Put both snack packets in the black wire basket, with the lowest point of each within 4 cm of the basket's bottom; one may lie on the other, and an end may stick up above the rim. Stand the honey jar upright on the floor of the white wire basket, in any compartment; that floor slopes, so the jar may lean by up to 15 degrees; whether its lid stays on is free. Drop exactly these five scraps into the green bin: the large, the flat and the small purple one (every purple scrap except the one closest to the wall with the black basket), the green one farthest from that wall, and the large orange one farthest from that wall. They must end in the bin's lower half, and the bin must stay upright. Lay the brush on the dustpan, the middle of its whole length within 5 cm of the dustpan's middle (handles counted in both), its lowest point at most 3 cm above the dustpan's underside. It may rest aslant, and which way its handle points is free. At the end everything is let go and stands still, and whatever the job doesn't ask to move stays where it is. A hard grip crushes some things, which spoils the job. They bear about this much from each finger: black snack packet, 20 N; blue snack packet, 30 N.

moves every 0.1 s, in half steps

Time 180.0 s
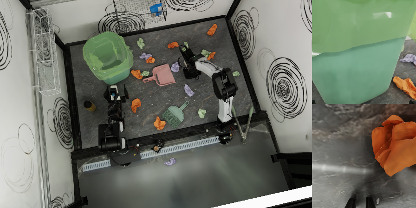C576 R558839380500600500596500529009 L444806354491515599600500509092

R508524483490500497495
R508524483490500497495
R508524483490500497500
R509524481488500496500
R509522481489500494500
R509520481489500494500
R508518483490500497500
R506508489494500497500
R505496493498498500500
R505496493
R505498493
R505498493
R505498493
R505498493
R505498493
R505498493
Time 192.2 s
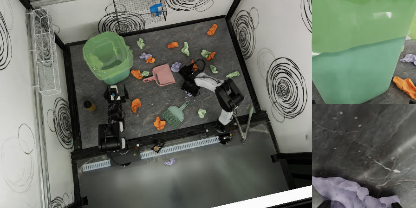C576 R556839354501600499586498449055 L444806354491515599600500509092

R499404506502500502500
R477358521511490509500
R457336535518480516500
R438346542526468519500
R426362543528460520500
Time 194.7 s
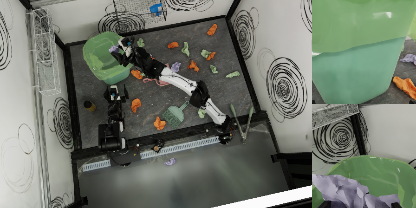C576 R446760387414511550551518584055 L444806354491515599600500509092

R446432499551494541500
R472414500541498540500
R491432507525500527500
R499464510512500514500
R501482508507500509500
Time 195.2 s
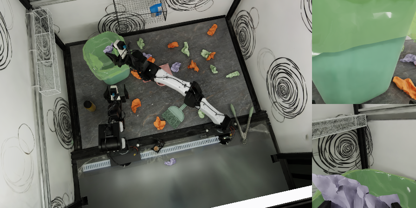C576 R440758387413499549549512587055 L444806354491515599600500509092

R499486508507500509500
R499480508507500511500
R499478508509500511500
R499478508508500513526
R499476508508500513526
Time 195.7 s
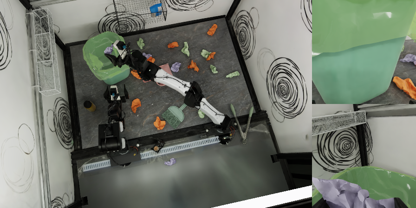C576 R440759387413501549549512586073 L444806354491515599600500509092

R499476508508500513515
R499476508508500513500
R499474508508500513500
R499476508508500513500
R499474508508500513500
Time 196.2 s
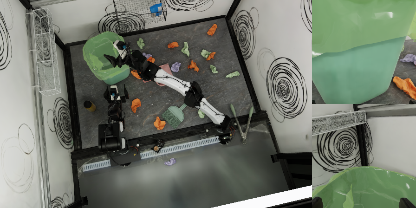C576 R440759387413501549549512586080 L444806354491515599600500509092

R499474508508500513500
R499476508508500513500
R499474508508500513500
R499474508508500513500
R499474506508498513500
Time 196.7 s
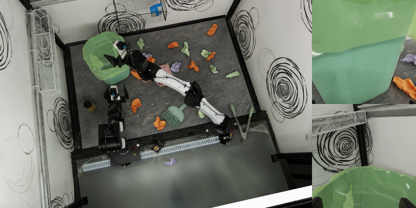C576 R440759387413501549549512586080 L444806354491515599600500509092

R499474508508498513500
R499476506508498513500
R497474506508500513500
R497476506508500513500
R499474506508500513500
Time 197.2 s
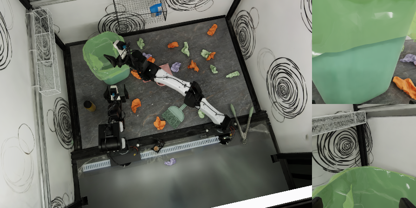C576 R440759387413501549549512586080 L444806354491515599600500509092

R499474506508498513500
R499476506508498513500
R499476506508498513500
R497476506508500513500
R497476506508500513500
R499474506508500513500
R499474508508500513500
R539462513516502498511
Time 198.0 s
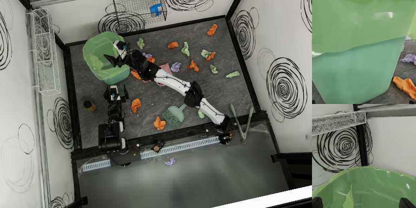C576 R440760387413501549549511586083 L444806354491515599600500509092

R580446521524504483511
R625434516527504465506
R661378519531502462500
R666368514534498458500
R653402504531492452500
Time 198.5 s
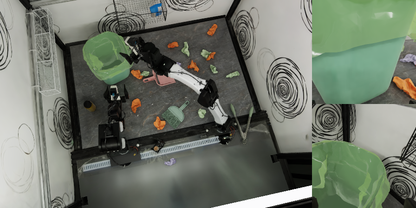C576 R465755392419522554553488584090 L444806354491515599600500509092

R629480499522486438500
R615554503512482427500
R606596506504478422500
R610602506500476421500
R612590505499472427500
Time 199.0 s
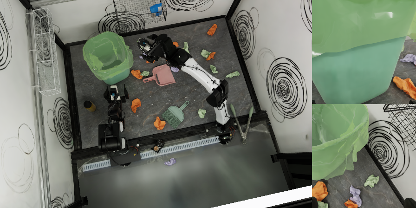C576 R489766395433556549534464587090 L444806354491515599600500509092

R611580502499468433500
R602580503494462439500
R598590505489460442500
R594616508481456443500
R592646506473452444500
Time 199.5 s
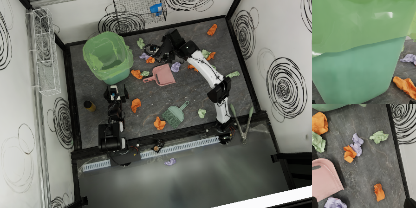C576 R511783397455582535502462592090 L444806354491515599600500509092

R593658500465448447500
R594650494462448455500
R590634488458448464500
R587624481455448472500
R574608477456452480500
